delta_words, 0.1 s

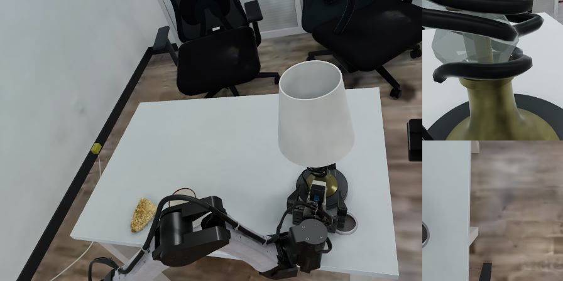R 250 507 363, 9 89 45, 97 2 -23, 92. L 51 760 483, 33 8 94, 93 11 -34, 91. Camera 805, -22 70 68, 96 29 0

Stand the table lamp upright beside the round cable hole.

R right 0 L left 17 up 25 near 30 tipnear 3 cw 2 tipright 4 open 1
